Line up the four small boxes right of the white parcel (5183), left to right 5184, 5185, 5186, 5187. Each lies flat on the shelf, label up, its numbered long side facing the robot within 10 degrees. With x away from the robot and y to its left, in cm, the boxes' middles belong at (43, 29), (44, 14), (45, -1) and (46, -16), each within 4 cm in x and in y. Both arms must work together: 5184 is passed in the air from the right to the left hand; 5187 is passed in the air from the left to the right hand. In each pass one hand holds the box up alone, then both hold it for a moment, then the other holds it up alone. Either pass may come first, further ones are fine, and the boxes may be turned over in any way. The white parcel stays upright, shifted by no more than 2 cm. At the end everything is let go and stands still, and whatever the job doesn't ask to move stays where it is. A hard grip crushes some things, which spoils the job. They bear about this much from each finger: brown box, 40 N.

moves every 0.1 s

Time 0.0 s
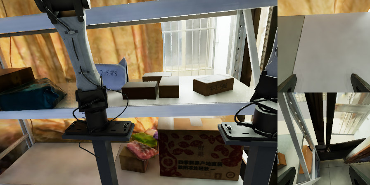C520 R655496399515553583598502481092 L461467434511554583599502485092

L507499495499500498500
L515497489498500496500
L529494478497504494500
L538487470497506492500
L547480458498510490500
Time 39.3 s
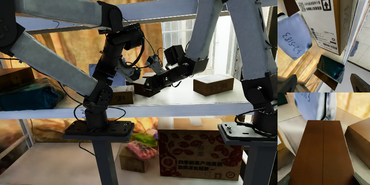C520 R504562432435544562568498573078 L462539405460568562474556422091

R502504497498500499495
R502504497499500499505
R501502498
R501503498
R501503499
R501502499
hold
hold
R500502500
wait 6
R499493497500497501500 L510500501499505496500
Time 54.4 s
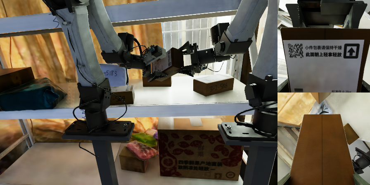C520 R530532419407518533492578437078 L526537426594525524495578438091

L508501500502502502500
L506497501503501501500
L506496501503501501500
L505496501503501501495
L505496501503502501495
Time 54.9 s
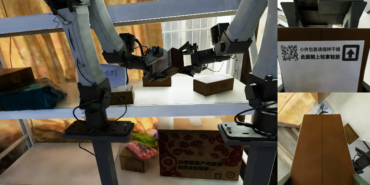C520 R530533419407518533492577437078 L527539426593527524494578437088

L504497501502501501490
L503498500502501500490
L502499499501501500490
L501500499501501500490
L502499499501501500495
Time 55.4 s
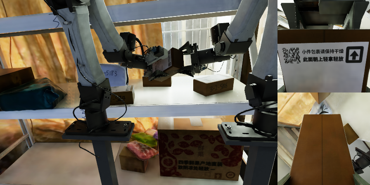C520 R530533419407518533492577437078 L527538426593527524493578438082

L501500499501501500495
L501500499501501500495
L501500499501501500505
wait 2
R498499498502498500514
R497498496504497500514
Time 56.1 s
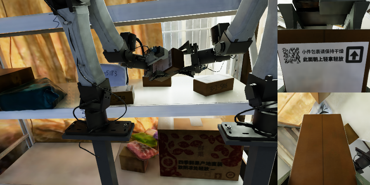C520 R530532419407518533492578437087 L528538425594527523492579439082

R506499497506497499509
R516501499507497499500 L498498502
R527503503505499499500 L498498502
R534504508504501499500 L498498501500499499500
R530503511505502497500 L497498496500501501500
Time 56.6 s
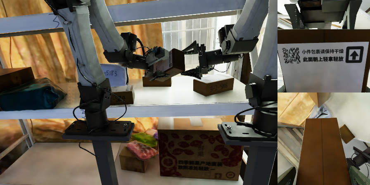C520 R539534419407518534492577437092 L528539425594527522491579440082

R524504512506503495500 L496499491500503502500
R517503512511505490500 L494499482499505504500
R515502514515507485500 L493495477501506505500
R516502520521510478500 L490495470500508507500
R518500526526512473500 L488498466499508508500
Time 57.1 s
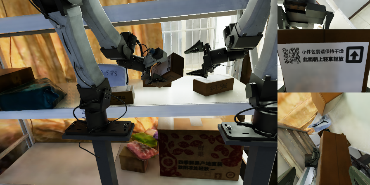C520 R544535421412524541499586449092 L525543415591540513479570432082

R520503532529513468500 L487498464499509509500
R520505535529513465500 L486499464499509510500
R520505537530513462500 L483502465499507514500
R519504538530512460500 L479506467500506518500
R520503537529512459500 L473513470501503526500
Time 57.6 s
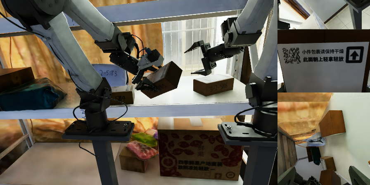C520 R549537431431537562531593479092 L516548396580560496458551425082

R522504537527512458500 L468520473501501532500
R524504536525513456500 L468524485504495537500
R525505535524513455500 L469526496507490539500
R525507533521514454500 L479521507509483536500
R526512529517515453500 L488515513510477532500
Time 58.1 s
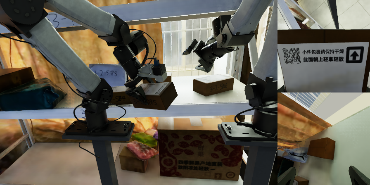C520 R553538441458540581571570503092 L507557386545589497440528425082

R525516523513516453500 L501509523510471522500
R525517517512517452500 L509505532511467514500
R522516509509517453500 L510501546511464505500
R521519501506517453500 L508497555510464499500
R518515495504516458500 L502497553509470497500
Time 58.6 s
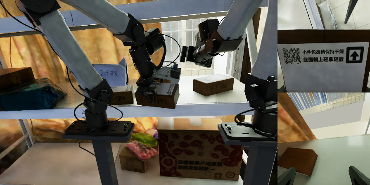C520 R555539446489535593597524502092 L512560399532593520465531412082

R516509493503515462500 L498497547507477497500
R513505493502512471500 L489498533505484498500
R510503494501510477500 L482497524504488499500
R510506496499508485500 L485497514503492500500
R509507496498506490500 L490497508503496500500
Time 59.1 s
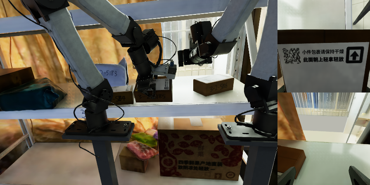C520 R556537445505530595600497496092 L509560409530591529482535408082

R509508497498505493500 L494498504503498500514
R507508498498504495500 L494498503503498501510
R506508498498504496500 L494499503502498501507
R505508498498504497500 L493501502
R504508498498503497500 L493502501
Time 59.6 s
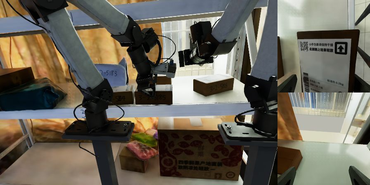C520 R557537445509530595600494493092 L509559410531590530483537409091

R503508498498502498500 L494502500
R502506499 L495503499
R500503500 L496503499
L497503498
L498503498
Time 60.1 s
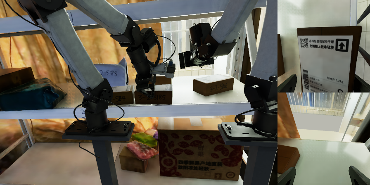C520 R558539444511531594599492491092 L508559410529590532483537409091

L499502499
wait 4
R503499500500501498500 L501496501502500500500
R506499500500503497500 L502492502503499500500
R510502498500507491500 L501492503507499500500
R513505496499511485500 L502492505510499498500
